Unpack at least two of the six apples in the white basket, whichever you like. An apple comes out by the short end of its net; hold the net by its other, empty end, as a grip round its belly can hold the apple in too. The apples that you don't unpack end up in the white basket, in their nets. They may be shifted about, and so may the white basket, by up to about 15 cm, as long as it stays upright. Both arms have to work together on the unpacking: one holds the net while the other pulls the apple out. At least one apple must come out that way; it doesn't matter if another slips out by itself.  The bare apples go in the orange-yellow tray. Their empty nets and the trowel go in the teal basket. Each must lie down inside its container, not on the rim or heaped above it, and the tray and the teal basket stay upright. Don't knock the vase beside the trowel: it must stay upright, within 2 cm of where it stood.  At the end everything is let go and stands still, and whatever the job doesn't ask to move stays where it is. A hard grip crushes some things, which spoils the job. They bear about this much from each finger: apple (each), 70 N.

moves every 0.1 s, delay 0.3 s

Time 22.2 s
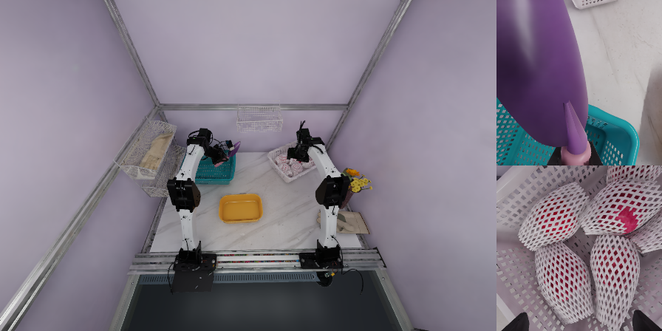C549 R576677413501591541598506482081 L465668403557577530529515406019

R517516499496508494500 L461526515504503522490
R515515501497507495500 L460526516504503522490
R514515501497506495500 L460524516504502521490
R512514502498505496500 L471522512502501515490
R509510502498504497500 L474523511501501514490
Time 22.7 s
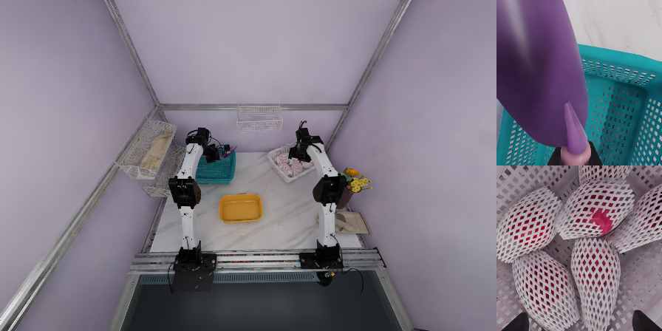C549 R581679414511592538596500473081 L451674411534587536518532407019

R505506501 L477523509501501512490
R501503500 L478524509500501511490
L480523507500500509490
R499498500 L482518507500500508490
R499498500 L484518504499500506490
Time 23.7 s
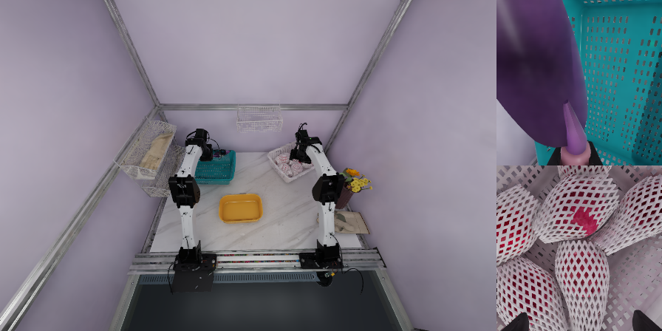C549 R584683414517592534594495468081 L436677420508588547499547412019

R499498500 L492515499497498501490
R499498500 L494511499
R499498500 L496511498497498499490
R499498500 L496511497497499498490
R499498500 L497511497497499498490
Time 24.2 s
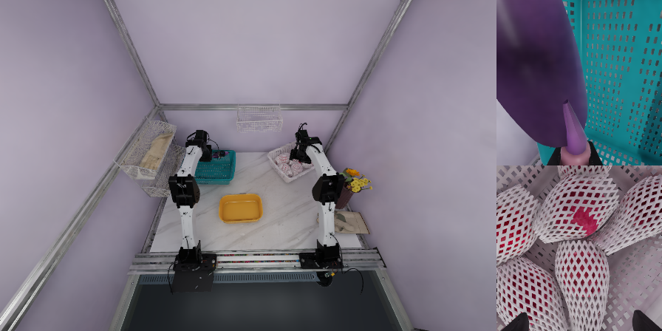C549 R584683414517592534594495468081 L434680421503588548496548412019

R499498500 L498511497497499498490
L500511497497499498490
L501508498498499498490
L502505499
L502502500
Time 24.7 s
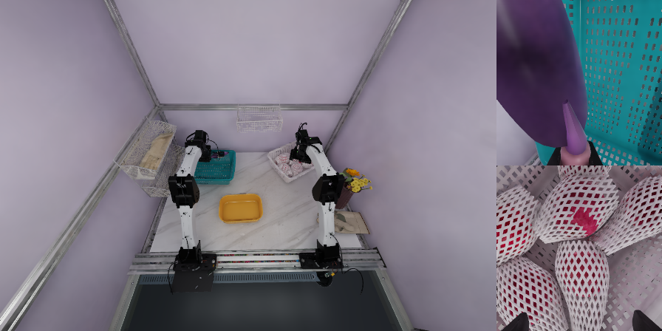C549 R584683414517592534594495468081 L432681421502588547497547412019

hold
hold
hold
hold
hold
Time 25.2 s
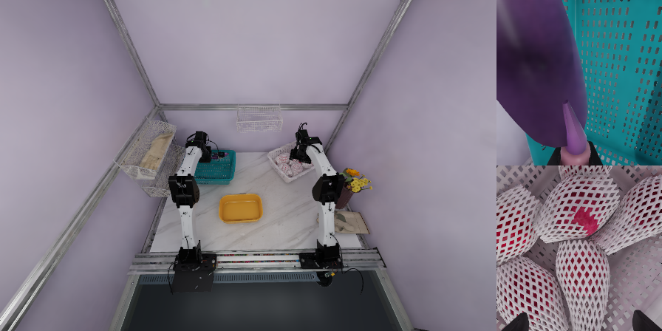C549 R584683414516593534595495468081 L433682420503589546498546411019

R502509502498500500500 L498511504
R504518503496500500500 L496522509
R506528505494500500500 L494531513
R509540506491500500500 L492535516
R510547506490500499500 L492533517
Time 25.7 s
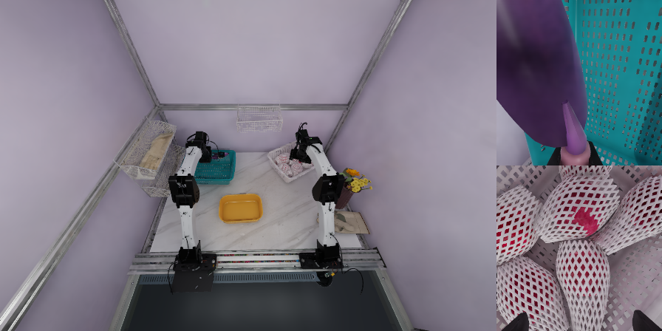C549 R584682414516592535595495468081 L433684421504589546498546411019

R510546505491500499500 L493530518
R508540504493499499500 L495528517503502501490
R506533505495499500500 L496525516503502501490
R505527506 L498519512502503501490
R505526506 L499515510502503501490
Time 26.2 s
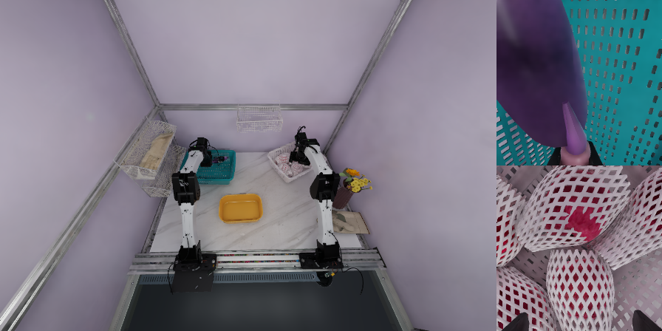C549 R586693416516595528594493468081 L430699425504590544500544410019

R504523506 L499512507502502501490
R504522506 L499510506502502501490
R504524504 L499511505
R504525502497500499500 L499507504
R505526501497500499500 L499507503
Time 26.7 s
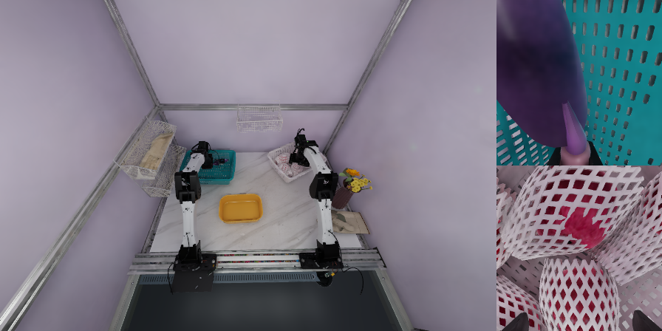C549 R587698418516595527595493469081 L429708428504589545500545411019

R505527500496500499500 L499507502
R505527501496500499500 L499508501
R506525502 L499510501
R505524502 L499508501
R505521501 L499504502
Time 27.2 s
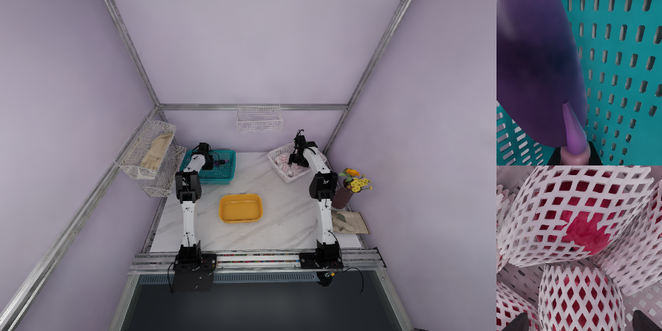C549 R587700419516595527595493469081 L429712429504589546500546411019

R504518501
R504517500
R504518500
R504518500
R504516499
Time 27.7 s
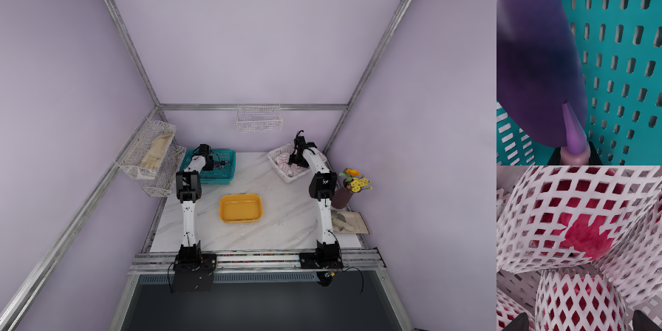C549 R587702419516595527595493469081 L429714429504589546500546411019

R503512498498500500493 L499500500500501501516
R502506498499500500493 L500500500500501501516
R501501499500500500486 L500500500500500500512
R501498498500501500486
R500497498500501500486
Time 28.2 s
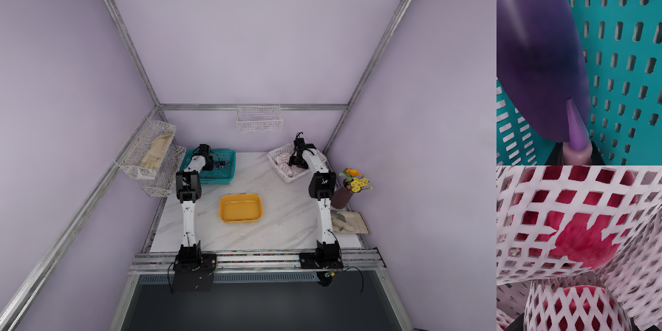C549 R588707420516595525595492469077 L429714430504589546498546411027

R500497498500501500486
R500497498500501500493
R500497498500500500493
R500497498500500500493
R500497498
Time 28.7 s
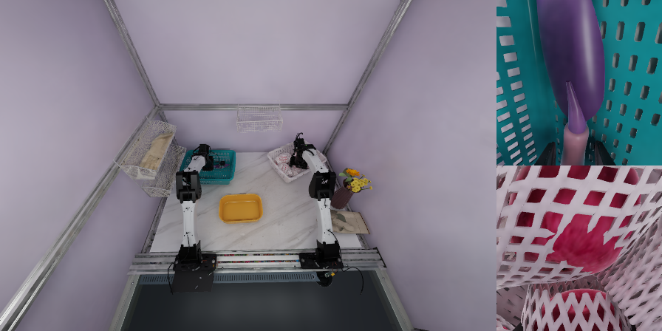C549 R588707420516595525595492469068 L429714430504589546498546411033

R500497498
R500497498
R500497498
R500497499
R500497499
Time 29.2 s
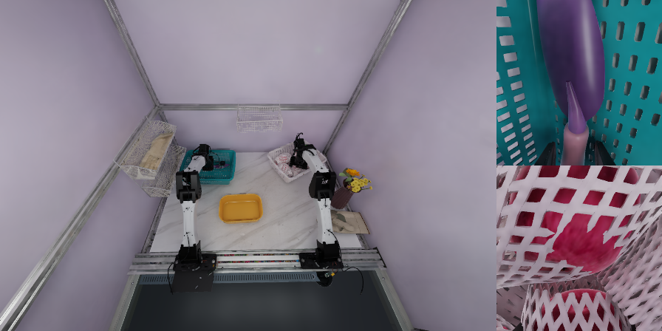C549 R588707420516595525595492469068 L429714430504589546498546411033

R500497499
R500497500
R500497500
R500497500
R500497500
R500497500
R500497500
R500497500
R500497501
R500497501
R500498501
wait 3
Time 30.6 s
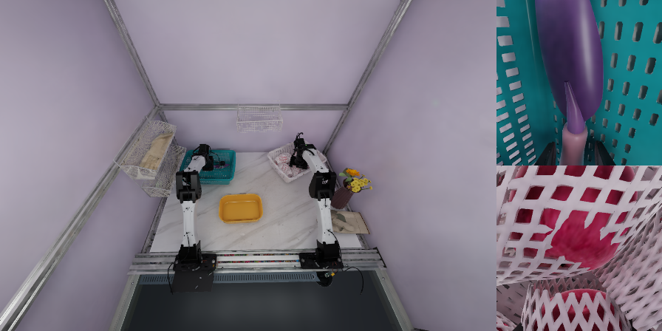C549 R588707419516595525595492469068 L429714430504589546498546411033

hold
R500488501503500500490 L500485492
R500477501505500500490 L500470483
R500459501509500500490 L502448474
R500445501512500500490 L505425471
R495437498513501500490 L509414471504500499500
R491437496513501500490 L514416468504500498500
R485451490510502499490 L521435464503499494508
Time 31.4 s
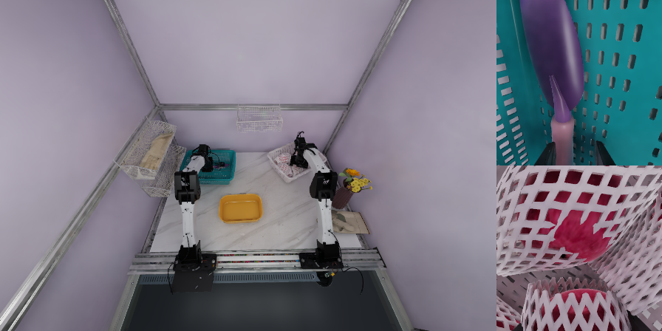C549 R588702418516595527595493469068 L429710424504590543499543410033

R481464485507504499490 L529453462502499491508
R475476482504504499490 L536470463502498487513
R472481483503504499490 L539477468503497485509
R474483483503504499490 L539478473505497484512
R478484483504505498490 L539475478508496483508
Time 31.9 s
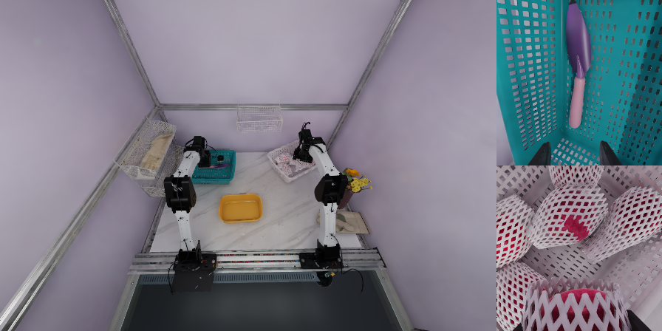C549 R586681413517592536594496467068 L433685413507588546503546411043

R479486482504506498490 L540473480510496483513
R479487482505506499490 L540472480511496482509
R478490483505506499490 L540472482511496482512
R478493483505506499490 L540473482511495481508
R478495485506506499490 L539474483511495481507
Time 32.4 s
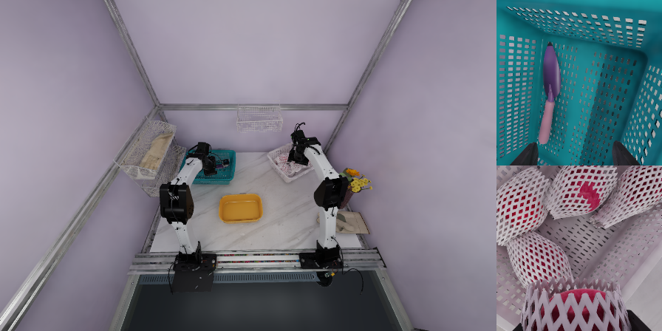C549 R577675403519592534593493465068 L446684399520586546516543411063

R478498485506506499490 L540476482511495481500
R478498486506507499490 L539476482512495480500
R477497487507507499490 L539476483512495480500
R477497487507507499490 L539477483512495479500
R478499485507507499490 L539477484512494479500
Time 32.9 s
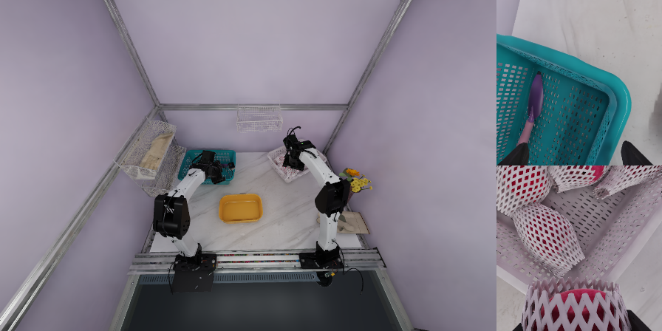C549 R569675393522592532592491461068 L460683388533579552531543415075

R479499485506507499490 L538477484512494479500
R480499484506507499490 L538476484512494479500
R479499484506507498490 L536475485513493479500
R480500482505506498490 L535476485513493479500
R480500482505506498490 L534475486513492479500
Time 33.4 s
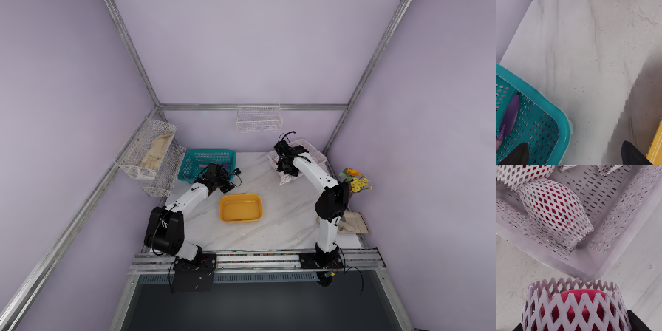C549 R560675384525591533590491457068 L474684376545568557544538419075

R481501481505507498490 L533474487513491478500
R481500481505507498490 L533473487513491478500
R481501480505507498490 L532473487513490477500
R482501480504507498490 L531472487513490477500
R483501480504507498490 L530470486513490476500
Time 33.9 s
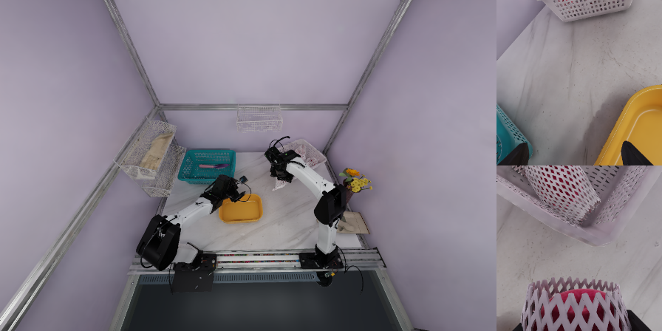C549 R551676375528590533588490453068 L488686365555556563556532423075

R490500488504506498490 L529469486513489475500
R496500495504504498490 L529469486513489475500
R501500501504504498490 L529470486512488475500
R502499504505503498490 L527474487511488475500
R501500504504502498490 L516474494510489480500
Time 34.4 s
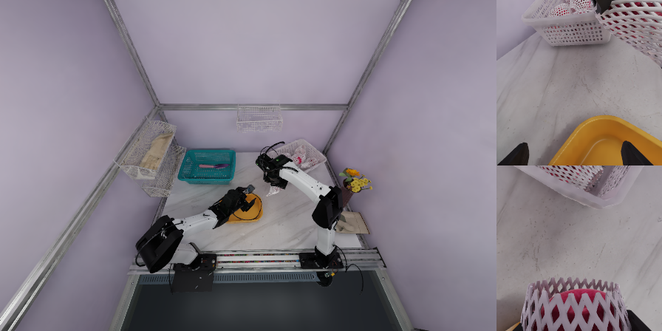C549 R544676367529590532586490450068 L503687355561540568565523428075

R501500504504501498490 L512473496509490480500
R500500503503501498490 L511472495509490481500
R499500502 L513477492508492482500
R497499502 L510481493507494485500
R497500501 L505480496506493486500
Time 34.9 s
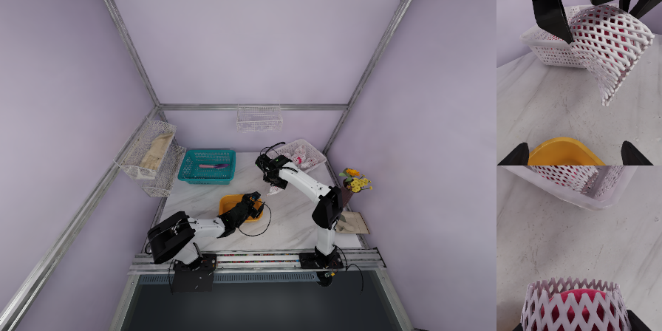C549 R544676367532589532584489447068 L513685348562524575574515434075

R498500501 L504479497506493487500
L505481495505495488500
L505483495505495490500
L504483496505495490500
L505483495505496490500
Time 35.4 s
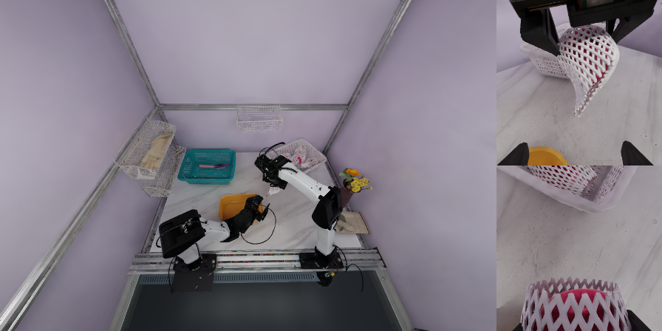C549 R544676367532588534584490447068 L518685344561515578578509438075

L505483496505496490500
L503482498504496491500
L502481499504497492500
L500481500504497493500
L501482500504498493500
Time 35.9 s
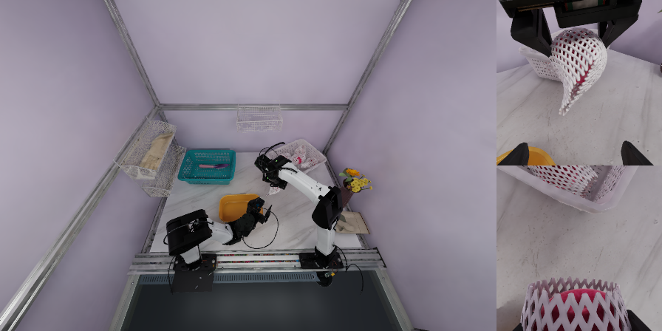C549 R544676367532588534584490447068 L521685342560511580579506440075

L501483500503498494500
L501484500503498494500
L501486500503498495500
L501488501502499496500
L501491501
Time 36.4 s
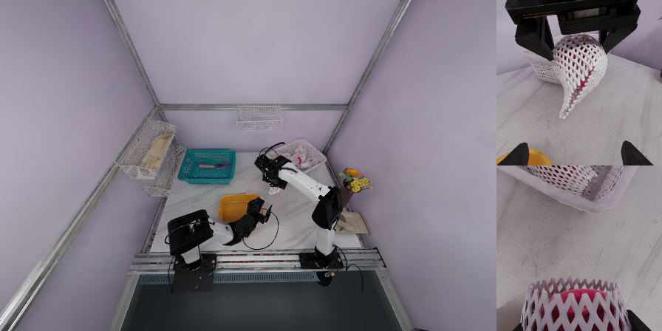C549 R544676367532588534584490447068 L521684342559508581581504441075

L500495500
L500497500
hold
L500498500
hold
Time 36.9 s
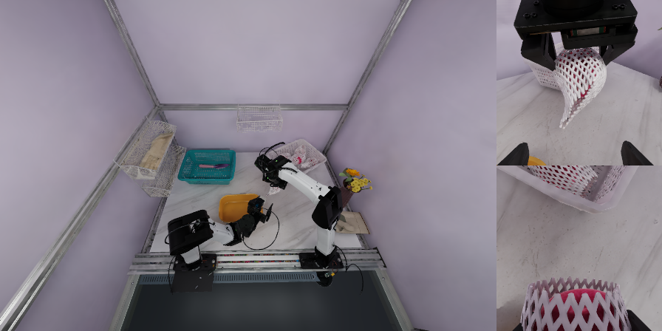C549 R544676367532588534584490447068 L521681342558505581581502442075

hold
hold
hold
hold
hold
L504499504502500504500
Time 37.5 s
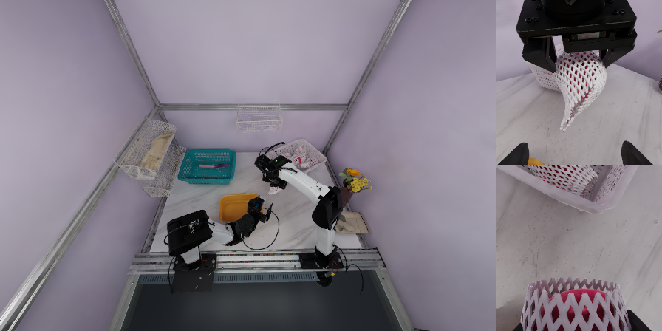C549 R544676368532588534584490447068 L521680342558504581581502442075

L508497509505501508500
L512496515507501512500
L514500520508501515500
L515508522506501515500
L516515522504501513500
L516517521501501510500
L516516521500501508500
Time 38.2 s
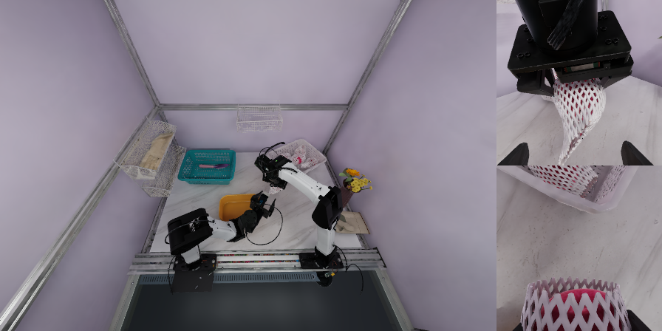C549 R544676368532588534584490447068 L525674347557501582581510443075

L511514514500502506500
L505514507499502505500
L502515502499501505500
L501514501499501504500
L501514502499501504500
